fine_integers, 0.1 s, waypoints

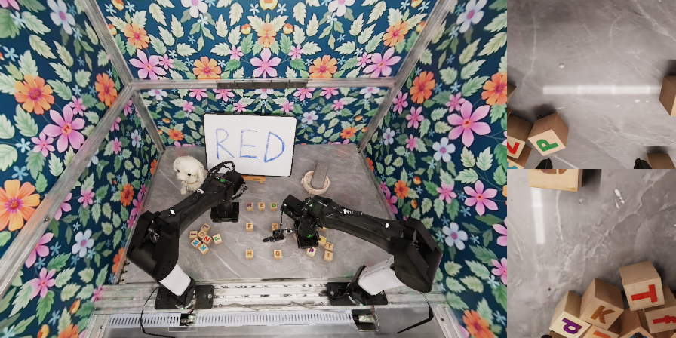R 168 -128 86, -3 -3 -100, 100 6 -3, 45. L 248 163 104, -2 1 -100, -1 -100 -1, 49. Camera -100 61 875, 62 -1 -79, -2 -100 0
16825,-12756,8575,-21539,-22857,622,4509,24832,16257,10357,-31343,131,275,4933

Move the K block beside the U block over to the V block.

17435,-14483,8675,-24893,-19147,201,4576,24876,16210,10315,-31326,-42,268,5032
